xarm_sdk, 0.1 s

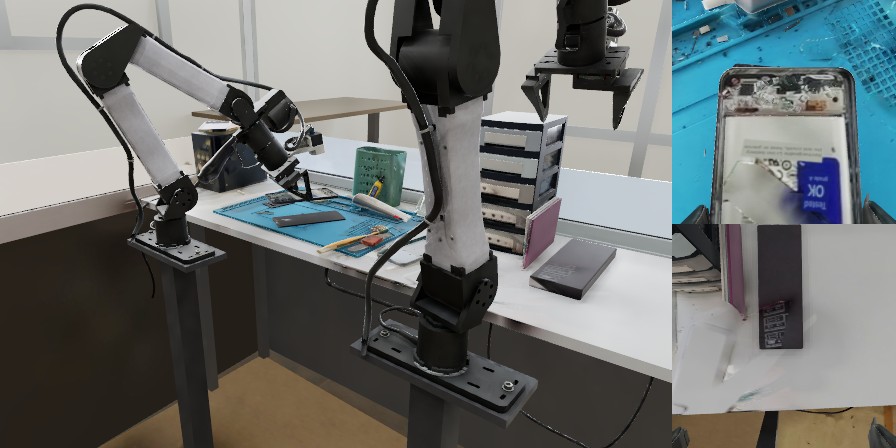R 273 -354 296, 44 0 -90, -1 -100 0, 92. L 274 212 81, 54 -23 -81, -40 -92 -1, 75. Camera -494 -560 380, 71 62 -33, 65 -76 0
right.set_servo_cartesian([273.2, -354.4, 295.6, -179.7, -26.1, -0.8])
right.set_gripper_position(850)
left.set_servo_cartesian([274.4, 211.9, 80.8, -179.4, -36.0, -23.8])
left.set_gripper_position(694)

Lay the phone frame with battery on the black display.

right.set_servo_cartesian([273.2, -354.4, 295.8, -179.7, -26.2, -0.8])
left.set_servo_cartesian([270.0, 225.8, 76.1, -179.6, -37.5, -28.4])
left.set_gripper_position(629)
